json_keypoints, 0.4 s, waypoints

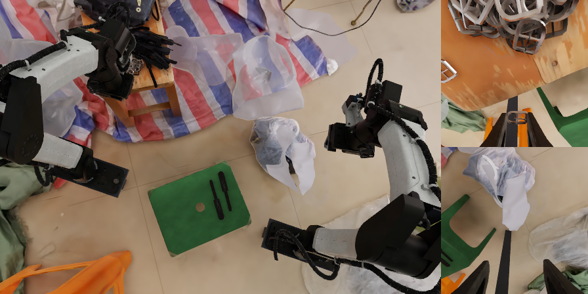R 278 -309 462, -1 0 -100, 18 -98 0, 58. L 222 306 413, -4 1 -100, 8 -100 -1, 22. Camera -4 4 1239, 22 -2 -98, 32 -94 9
{"right": {"points": [279.7, -308.9, 582.1, 271.0, -270.7, 462.1, 285.4, -347.6, 462.1]}, "left": {"points": [226.9, 304.6, 532.6, 223.6, 284.9, 412.4, 220.3, 326.9, 413.0]}}

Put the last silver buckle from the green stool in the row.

{"right": {"points": [279.5, -308.8, 581.7, 270.6, -270.5, 461.7, 285.0, -347.6, 461.6]}, "left": {"points": [233.1, 342.5, 542.9, 234.7, 333.2, 422.9, 228.2, 352.1, 423.0]}}
